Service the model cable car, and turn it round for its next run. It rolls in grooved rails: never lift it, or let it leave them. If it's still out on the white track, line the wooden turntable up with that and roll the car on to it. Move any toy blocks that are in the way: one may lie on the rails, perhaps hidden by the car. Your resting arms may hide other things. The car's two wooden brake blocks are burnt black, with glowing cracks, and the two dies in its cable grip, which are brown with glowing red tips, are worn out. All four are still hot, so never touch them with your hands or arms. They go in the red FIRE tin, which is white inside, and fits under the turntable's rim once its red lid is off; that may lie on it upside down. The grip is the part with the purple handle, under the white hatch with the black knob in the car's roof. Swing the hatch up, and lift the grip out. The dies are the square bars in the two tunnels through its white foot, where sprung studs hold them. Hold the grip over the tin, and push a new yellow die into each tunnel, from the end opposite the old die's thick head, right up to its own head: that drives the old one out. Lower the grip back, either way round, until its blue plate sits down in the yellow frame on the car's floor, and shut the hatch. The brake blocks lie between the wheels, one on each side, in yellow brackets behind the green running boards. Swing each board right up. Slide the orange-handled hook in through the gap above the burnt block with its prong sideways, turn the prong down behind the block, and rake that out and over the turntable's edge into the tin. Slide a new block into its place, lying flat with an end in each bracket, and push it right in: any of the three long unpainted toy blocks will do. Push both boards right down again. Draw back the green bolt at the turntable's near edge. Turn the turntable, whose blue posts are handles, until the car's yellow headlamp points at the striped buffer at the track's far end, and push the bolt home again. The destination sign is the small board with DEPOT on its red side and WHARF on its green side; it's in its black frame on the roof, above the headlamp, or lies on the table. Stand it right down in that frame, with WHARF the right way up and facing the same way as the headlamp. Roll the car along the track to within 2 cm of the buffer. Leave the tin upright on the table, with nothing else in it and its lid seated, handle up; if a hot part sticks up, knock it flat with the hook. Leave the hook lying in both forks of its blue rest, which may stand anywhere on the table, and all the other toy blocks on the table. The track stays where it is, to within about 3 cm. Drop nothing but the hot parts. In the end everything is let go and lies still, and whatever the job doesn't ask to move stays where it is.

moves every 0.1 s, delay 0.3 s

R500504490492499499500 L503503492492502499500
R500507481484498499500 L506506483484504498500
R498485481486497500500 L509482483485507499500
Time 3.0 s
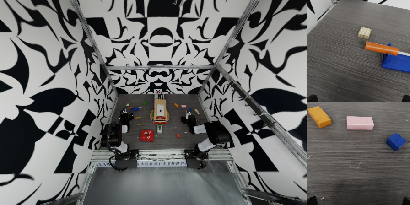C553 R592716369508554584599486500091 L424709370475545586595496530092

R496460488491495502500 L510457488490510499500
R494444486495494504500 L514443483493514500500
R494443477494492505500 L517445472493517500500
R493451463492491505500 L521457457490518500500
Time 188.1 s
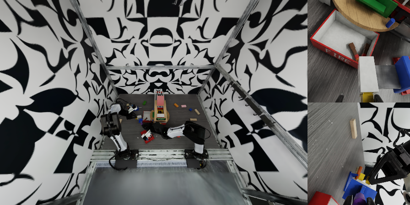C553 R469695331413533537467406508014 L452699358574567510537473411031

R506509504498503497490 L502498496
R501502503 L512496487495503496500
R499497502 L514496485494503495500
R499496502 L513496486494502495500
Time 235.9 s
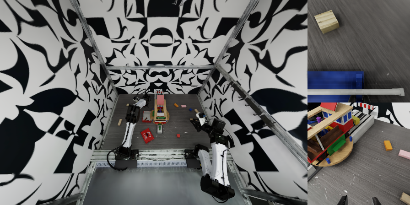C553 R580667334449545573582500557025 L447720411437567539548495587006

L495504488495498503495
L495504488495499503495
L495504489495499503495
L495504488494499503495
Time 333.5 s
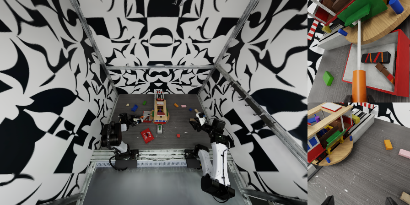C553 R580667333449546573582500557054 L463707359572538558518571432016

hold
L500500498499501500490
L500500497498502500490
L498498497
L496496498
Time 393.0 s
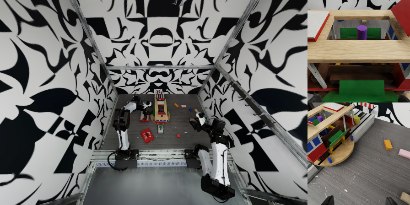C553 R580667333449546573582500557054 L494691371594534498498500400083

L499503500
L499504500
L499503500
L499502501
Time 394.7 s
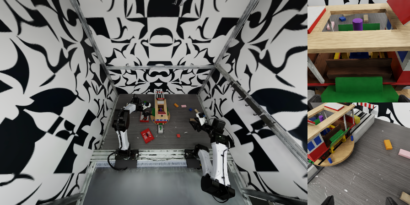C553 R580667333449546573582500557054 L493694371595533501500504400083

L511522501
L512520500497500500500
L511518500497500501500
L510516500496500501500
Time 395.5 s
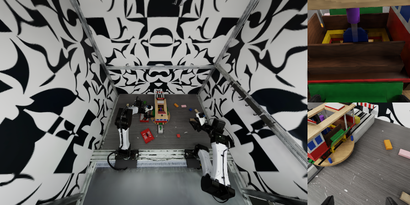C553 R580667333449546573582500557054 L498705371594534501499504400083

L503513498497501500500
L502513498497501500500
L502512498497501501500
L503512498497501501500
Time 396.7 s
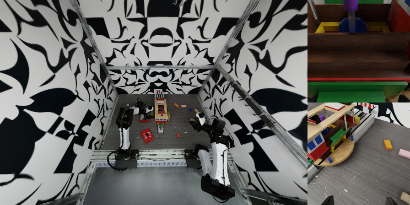C553 R580667333449546573582500557054 L499709370594535499499500400083

L500499502
hold
hold
hold
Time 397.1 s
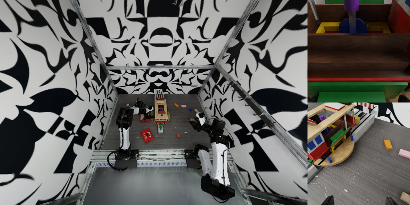C553 R580667333449546573582500557054 L499708370594535499499500400083

L498499501
L495499501
L495499499500499499500
L495499497
L498499494
L499499492
L499499491
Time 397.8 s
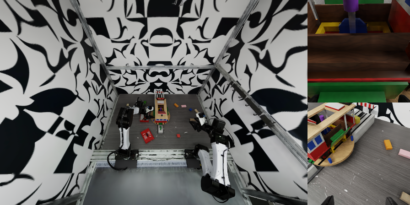C553 R580667333449546573582500557054 L499708370594535499498501400083

L499497491
L498495493
L498495493
L498493494
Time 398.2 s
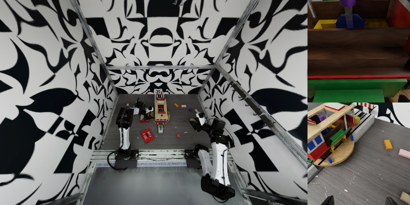C553 R580667333449546573582500557054 L499710369594535499498502400083

L498493494
L498493494
L498493494
L498493496
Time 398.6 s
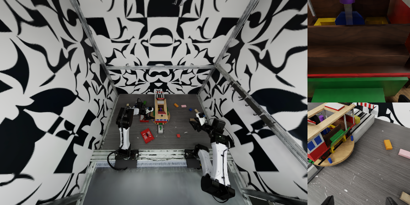C553 R580667333449546573582500557054 L499710369594535499499502400083

L499493498
L499495500
L500498499
hold
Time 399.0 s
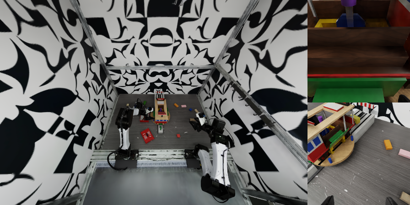C553 R580667333449546573582500557054 L498709367594535500499501400083

hold
L491498497499502500500
L482497495
L478496498497500501500
L478494504498498501500
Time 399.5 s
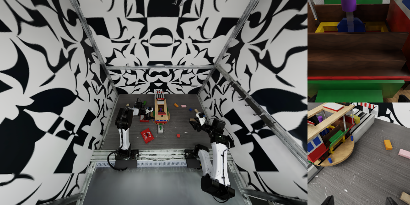C553 R580667333449546573582500557054 L498708367594535500499501400083

L472493510494491504500
L465493514491484507500
L451494506484472511460
L441499495477462515460
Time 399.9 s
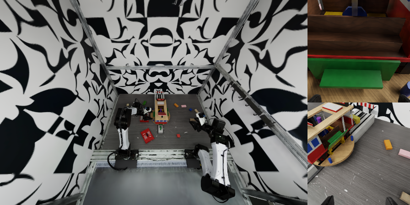C553 R580667333449546573582500557054 L492709366593536500501496400083

L445505482471455517471
L453508480469452518492
L464511476468451519500
L469514473468449519500
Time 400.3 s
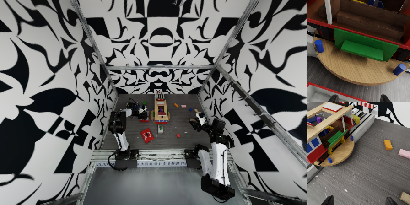C553 R580667333449546573582500557054 L478705364588545517528482406043

L472516469468448519500
L476517463468447519500
L478516461468447520500
L480515458469447521500
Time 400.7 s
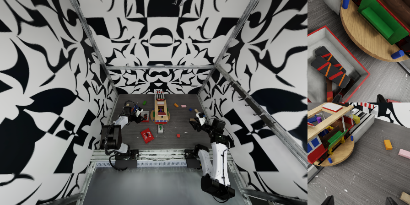C553 R580667333449546573582500557054 L470704353566566536568467435037

L484514455470447521500
L486511452471447521500
L493503455474448520500
L500495460477448519500
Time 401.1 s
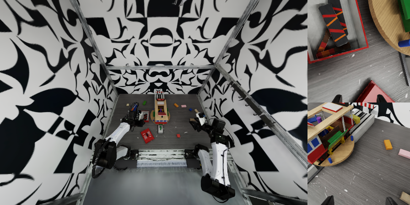C553 R580667333449546573582500557054 L471705339539585536592467479037

L506495466481455518500
L509498468484462518500
L506499476489473517500
L505499483493481514500
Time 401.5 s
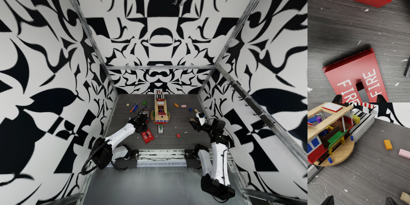C553 R580667333449546573582500557054 L477705324515597520595480523037

L497499494498487511500
L492499500500491510500
L490499504501495509500
L491499505502497508500
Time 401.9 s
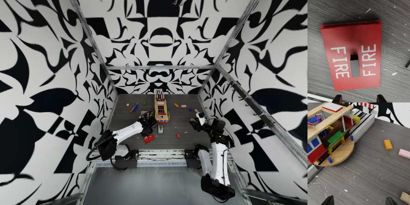C553 R580667333449546573582500557054 L484705315503600508589494545037

L492499505502499508500
L492500505502499508500
L493500505502500507500
L495500504501500504500
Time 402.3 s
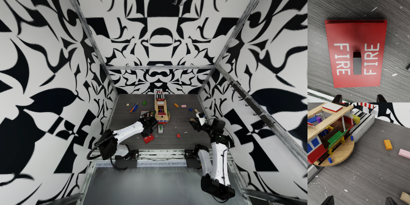C553 R580667333449546573582500557054 L483704314501600508586496550037

L497499502
hold
hold
hold
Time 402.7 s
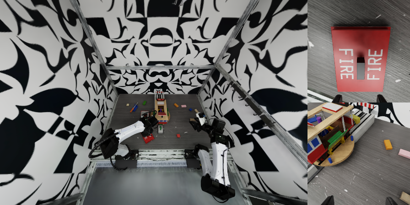C553 R580667333449546573582500557054 L482704316495599509586500551037

hold
L501517506501500499500
L502534511502500498500
L501537509
L499532506
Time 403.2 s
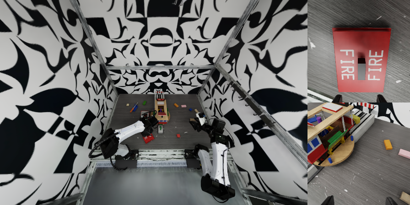C553 R580667333449546573582500557054 L482704316494599509586500551037

L502519505502501498500
L501516504
L498514502
L496514500499501500500
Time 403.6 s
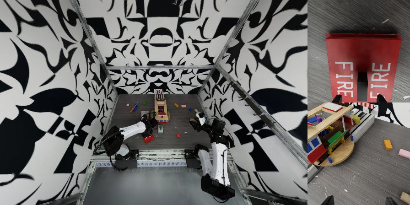C553 R580667333449546573582500557054 L481713317494599509586501551037

L495511499
L496510499
L496508497
L496507497
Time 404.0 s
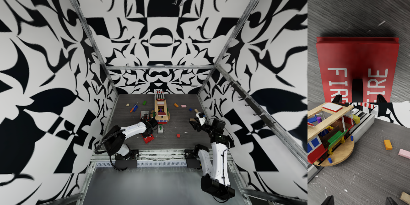C553 R580667333449546573582500557054 L482716318495599510586500551037

L496507497
L495507497
L496506497
L497505498
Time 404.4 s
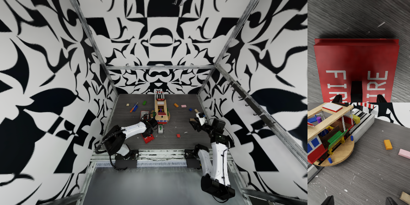C553 R580667333449546573582500557054 L482717318495599510586499551037

L499502499
hold
hold
hold
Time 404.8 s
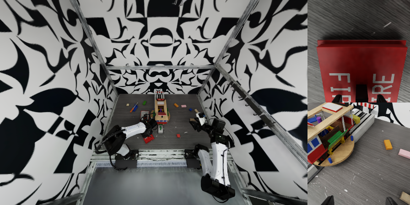C553 R580667333449546573582500557054 L481718318494599510586500550037

hold
L500500499500499500463
L500500499500499500463
L500500500500499501485
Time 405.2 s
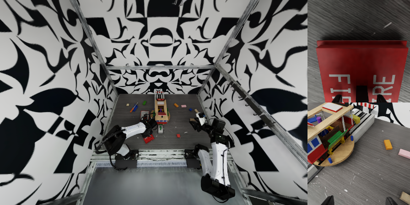C553 R580667333449546573582500557054 L481718318494599509587500550037

L500500499500499501489
L500500500500500501489
L500500500500500500489
hold
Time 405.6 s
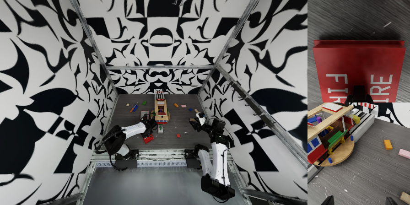C553 R580667333449546573582500557054 L481718318495599509587500550012

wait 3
L494487494497504503490
L488475487493509506490
L492456501495515503490
L499441518498519498490
L499440539500521494490
L495448548500522495490
L490461551498523497490
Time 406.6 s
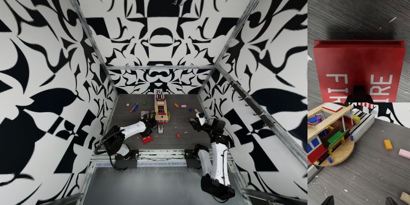C553 R580667333449546573582500557054 L479712317491599505590505544012

L491471553497524498490
L492478557497525497490
L493480561499526496490
L495487568503525495490
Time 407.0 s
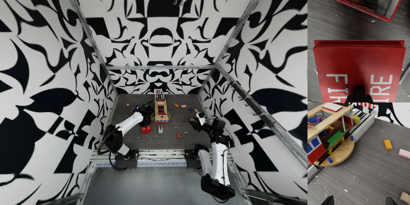C553 R580667333449546573582500557054 L478696334498600508595499531012

L496494573505524494490
L497509560504519495490
L497520546503516496490
L499523521501511498490
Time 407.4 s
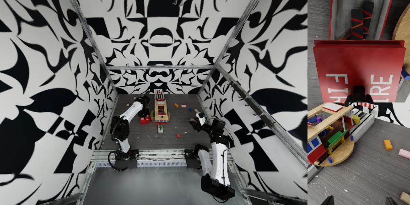C553 R580667333449546573582500557054 L475692356502600507599497513012

L502519510501508498490
L503509506502505497490
L502504505502504498490
L502500506503503498490
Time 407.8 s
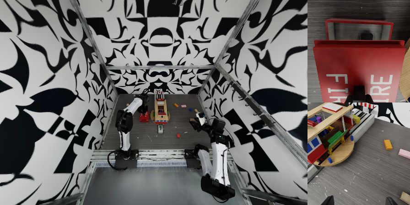C553 R580667333449546573582500557054 L472700368504600504600496502012

L502499506503502498490
L501499505502502498490
L501499505502502498490
L501499504
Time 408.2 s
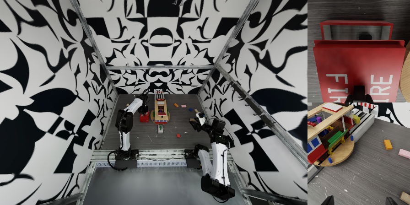C553 R580667333449546573582500557054 L473702368505600504600495499012

L500499503
hold
hold
hold
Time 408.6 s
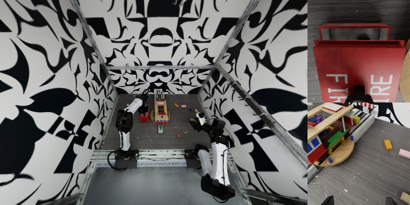C553 R580667333449546573582500557054 L473702369506600506600494498012

hold
L500503504500499501490
L499506508500498501490
L499506508
L499504508
L500499507502498501490
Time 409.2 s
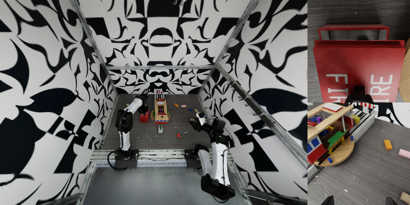C553 R580667333449546573582500557054 L473703369506600506600494497012

L501496507503498501490
L501496506
L501496506
L501496505
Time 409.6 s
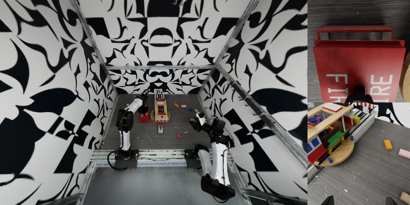C553 R580667333449546573582500557054 L473705369506600504600494498012

L501496504
L501498502
hold
hold
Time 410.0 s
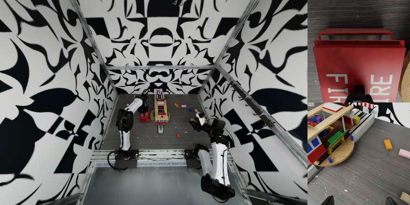C553 R580667333449546573582500557054 L473704370506600506600494499012

hold
hold
L502502500501502500490
L504505500502503501490
